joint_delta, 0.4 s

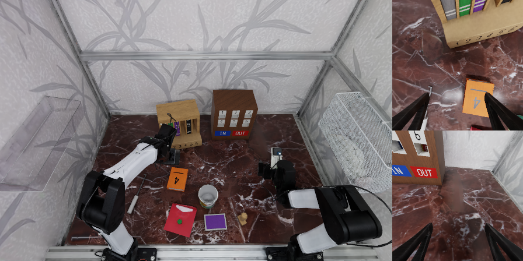R joints 7 88 20 42 10 -1, 374 -292 68, 90 -8 -44, -4 -99 10, 94. L joints -21 97 72 -44 -11 -17, 369 196 108, 39 5 -92, -3 -100 -6, 94. Camera -119 59 889, 64 0 -77, -1 -100 0

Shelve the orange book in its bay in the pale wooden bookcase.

L460641711255595494500
